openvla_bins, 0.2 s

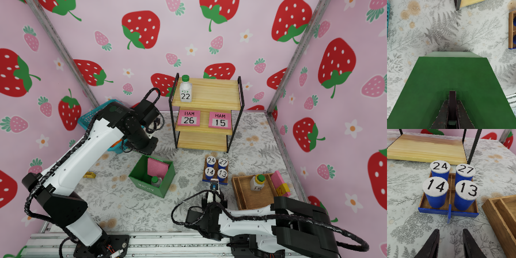R 96 270 716, 16 -41 90, 99 2 -17, 28. L -178 89 643, 6 50 86, 93 28 -22, 9. Camera 791, 0 -63 -77

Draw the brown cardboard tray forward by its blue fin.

127 126 125 104 123 113 97 128 128 128 128 128 128 7
